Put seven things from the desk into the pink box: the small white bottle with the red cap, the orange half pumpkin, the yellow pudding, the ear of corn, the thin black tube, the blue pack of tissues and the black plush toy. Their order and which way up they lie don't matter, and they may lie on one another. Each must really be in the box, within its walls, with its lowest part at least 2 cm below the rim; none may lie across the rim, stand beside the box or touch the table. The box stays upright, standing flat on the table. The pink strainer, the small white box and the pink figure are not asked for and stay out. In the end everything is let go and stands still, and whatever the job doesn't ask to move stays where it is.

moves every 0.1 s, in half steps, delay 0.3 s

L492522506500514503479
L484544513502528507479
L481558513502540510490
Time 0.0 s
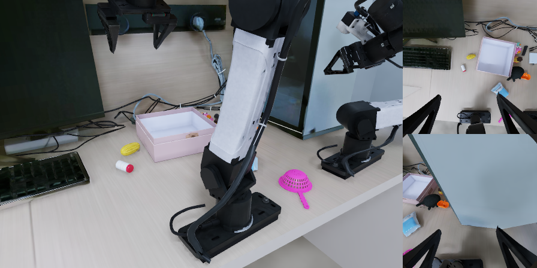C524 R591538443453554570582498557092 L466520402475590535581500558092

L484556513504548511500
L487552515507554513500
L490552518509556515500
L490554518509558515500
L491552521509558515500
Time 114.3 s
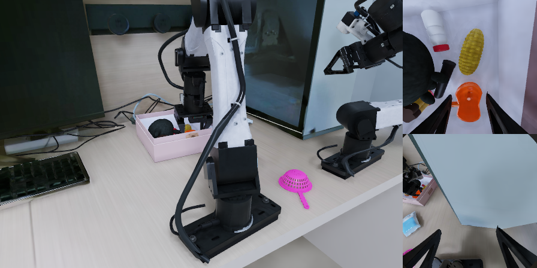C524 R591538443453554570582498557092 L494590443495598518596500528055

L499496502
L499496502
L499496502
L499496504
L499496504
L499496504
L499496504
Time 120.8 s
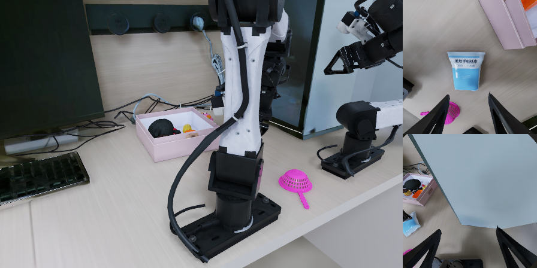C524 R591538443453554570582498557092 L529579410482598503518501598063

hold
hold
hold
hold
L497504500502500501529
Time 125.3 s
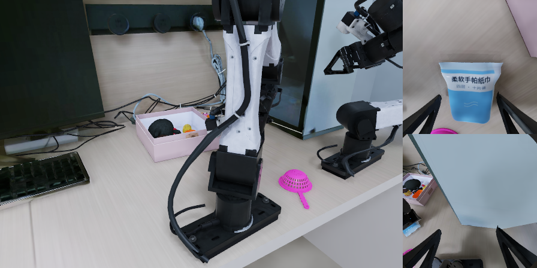C524 R591538443453554570582498557092 L526593409481598503519501598091

L502498504501500498460
L502498504501500498460
L502498504501500498460
L503498503501500498460
L502498501501500498460
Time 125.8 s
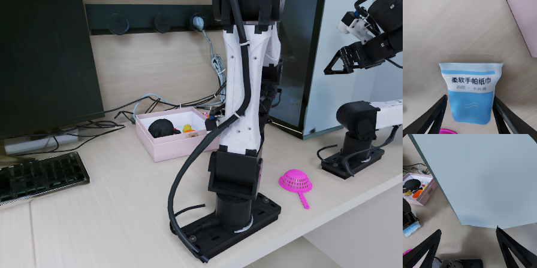C524 R591538443453554570582498557092 L526593409481598502519502598062

L502498501501500498460
L502498501501500498460
hold
hold
hold
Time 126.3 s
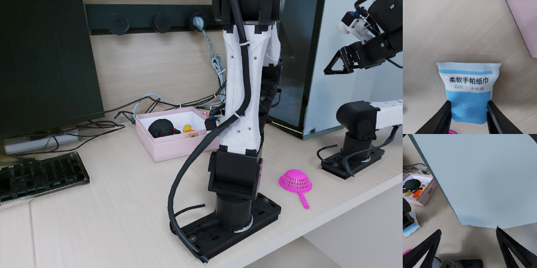C524 R591538443453554570582498557092 L526593409481598502519502598047

hold
L504468511
L507436523
L506398533504516498490
L505378538509532495490
L482382547509544495490
L462392562508552496490
L448424566504552498490
L448446564503554500490
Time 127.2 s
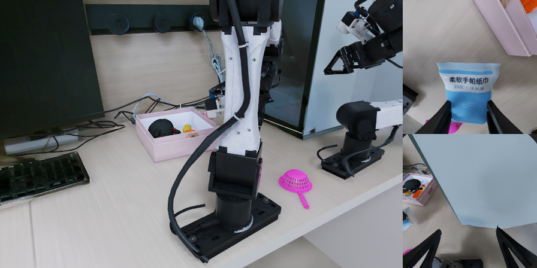C524 R591538443453554570582498557092 L525578411480598502527504596047

L451464553500550500490
L451474553497550500490
L449480556496550499490
L450480555497548497490
L452480559497548497490
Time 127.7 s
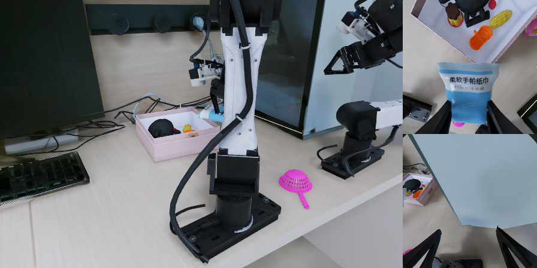C524 R591538443453554570582498557092 L513565423482598510550500587047

L453480565500548497490
L455482564500546497490
L457494563500546497490
L457506565500548497490
L461512561500546497490
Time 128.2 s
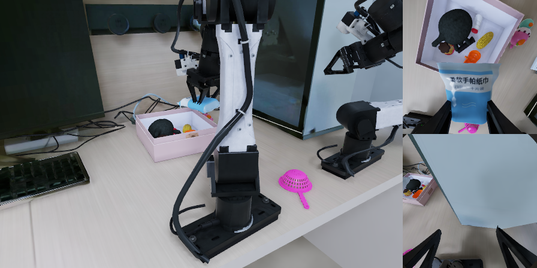C524 R591538443453554570582498557092 L500561434485598513569501572047

L476536548500546497490
L492556535503544497490
L504568521500542497490
L510560498492530494490
L513558497492520494490
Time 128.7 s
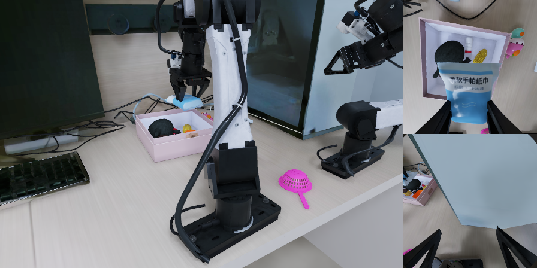C524 R591538443453554570582498557092 L490564446487598517585502553047

L512550504497514495490
L513552506495510493490
L514550501494508495490
L514542501494506495490
L513536500495504493490
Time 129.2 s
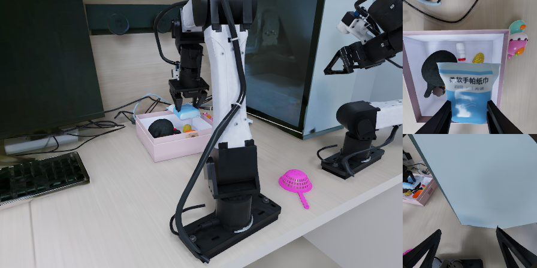C524 R591538443453554570582498557092 L489574448490598519592502539047

L514534501497504495490
L514534501497504495490
L516534500497504495490
L516534500497504495490
L517528498495504493490
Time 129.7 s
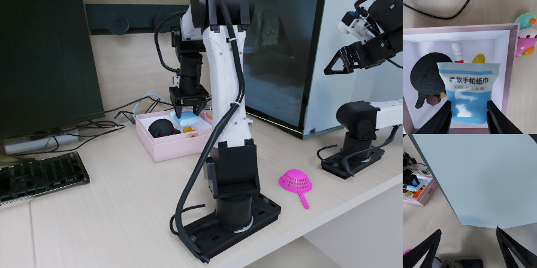C524 R591538443453554570582498557092 L489579449490598519593502537047

L515522497494504495490
L515518497497504495490
L515514497497504495490
L515514497497504495490
L517512498497502495490
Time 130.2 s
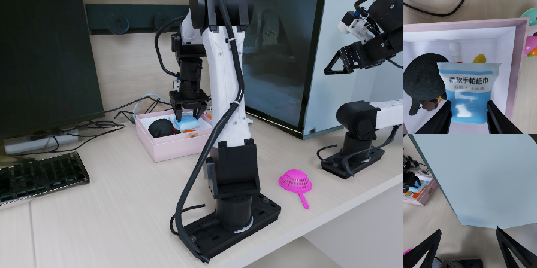C524 R591538443453554570582498557092 L489582449491598519593502537047

L515512497497502495490
L514512499497502495490
L516512500497502495490
L516512500497502495490
L516512500497502495490
L516512500497502495490
L516512500497502495490
L514510499
L508506499
L507502501
L506502499
L506502499
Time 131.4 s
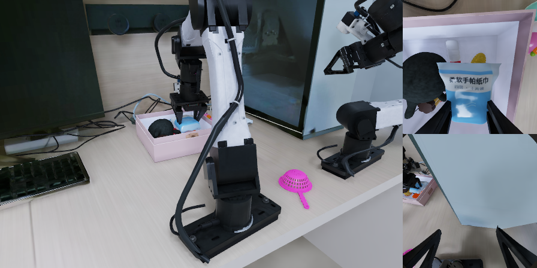C524 R591538443453554570582498557092 L490583449492598517593501536047

L506502499
L506502499
L506502499
L504502498
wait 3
L501502498500500500525
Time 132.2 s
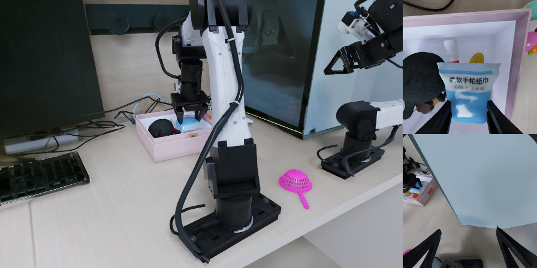C524 R591538443453554570582498557092 L491583449493598518593500536047

L501502498500500500525
L501502498500500500520
hold
hold
hold
hold
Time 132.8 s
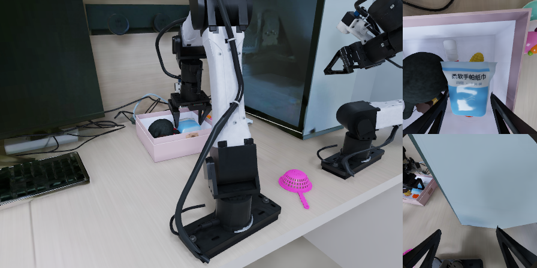C524 R591538443453554570582498557092 L491583449493598517593500536070

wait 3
L500460510
L499424520503500503500
L498378527516500505500
L494352529528500510500
L497342500530498511500
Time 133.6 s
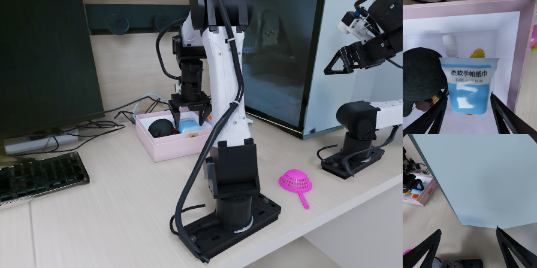C524 R591538443453554570582498557092 L492582448494599514594501535070

L497332487534498512500
L498352483531498512500
L497374482527496512500
L493416489518496510500
L490446497512496507500
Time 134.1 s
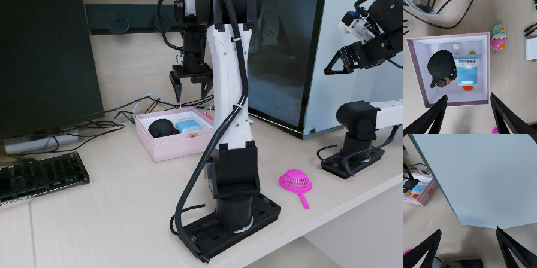C524 R591538443453554570582498557092 L493560447492597524594499534070

L489462501509496508500
L489464501508496506500
L489464501508496506500
L490464502508496506500
L489464504509498508500
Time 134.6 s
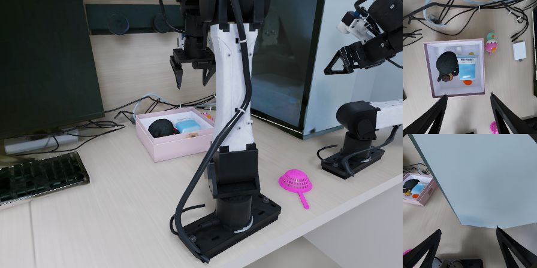C524 R591538443453554570582498557092 L494551445491595530594499534070

L489464504509498508500
L489464504509498508500
L489464504509498508500
L489464504509498508500
L489464504509498508500
L490466502508498506500
L493474499506498505500
L496486499
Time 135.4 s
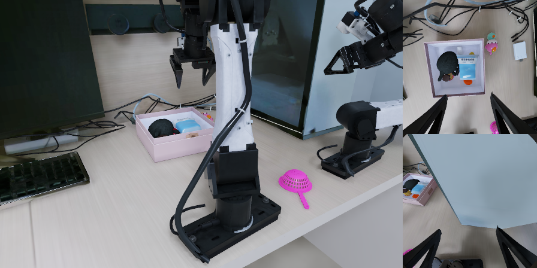C524 R591538443453554570582498557092 L494550445490595530594499535070

L498496499
hold
hold
hold
hold
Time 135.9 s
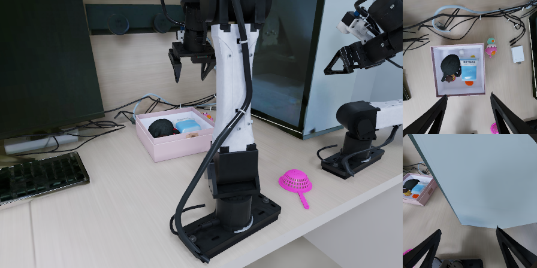C524 R591538443453554570582498557092 L493547445487594533594500535070

hold
hold
hold
hold
hold
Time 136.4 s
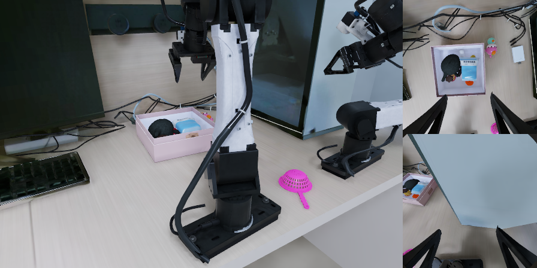C524 R591538443453554570582498557092 L493547445487594533594501535070

hold
hold
hold
hold
hold
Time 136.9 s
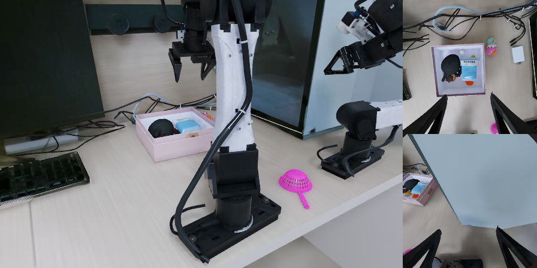C524 R591538443453554570582498557092 L493547445487594533593500536070

done
